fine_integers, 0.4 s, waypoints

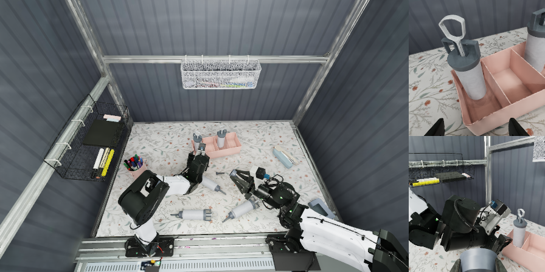R 206 -56 260, 58 81 9, 82 -58 -4, 31. L 403 93 123, 94 -6 -35, -13 -97 -19, 59. Camera -127 74 900, 64 -1 -77, -2 -100 0
20553,-5616,26037,-15679,-7710,-16816,3129,40293,9293,12300,-24911,3352,-17493,5906

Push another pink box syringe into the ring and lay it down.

21068,-5059,25970,-16291,-7705,-17231,1954,43636,9551,11305,-25530,945,-18378,5960
